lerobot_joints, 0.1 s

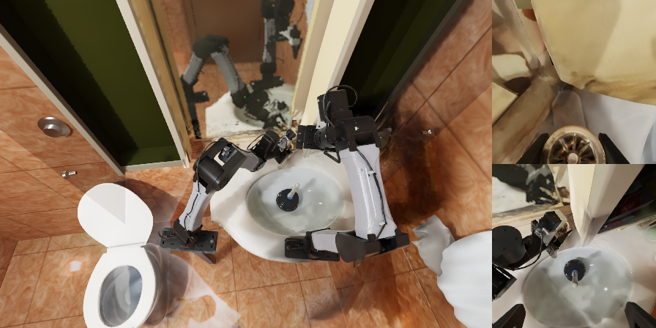R joints 15 77 100 -84 8 14, 280 -175 322, 48 0 -88, -2 -100 -1, 92. L joints -38 124 66 31 13 7, 418 -144 59, 54 -71 -46, -80 -60 -1, 45. Camera -136 24 931, 46 2 -89, 7 -100 2
{"right_j1.pos": 14.9, "right_j2.pos": 77.5, "right_j3.pos": 100.0, "right_j4.pos": -83.8, "right_j5.pos": 7.7, "right_j6.pos": 14.4, "right_grip.pos": 100, "left_j1.pos": -38.0, "left_j2.pos": 124.2, "left_j3.pos": 66.2, "left_j4.pos": 31.1, "left_j5.pos": 13.2, "left_j6.pos": 6.5, "left_grip.pos": 49}

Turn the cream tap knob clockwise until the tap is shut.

{"right_j1.pos": 14.9, "right_j2.pos": 77.5, "right_j3.pos": 100.0, "right_j4.pos": -83.8, "right_j5.pos": 7.7, "right_j6.pos": 14.4, "right_grip.pos": 100, "left_j1.pos": -33.3, "left_j2.pos": 125.8, "left_j3.pos": 70.9, "left_j4.pos": 24.1, "left_j5.pos": 29.8, "left_j6.pos": 15.9, "left_grip.pos": 37}
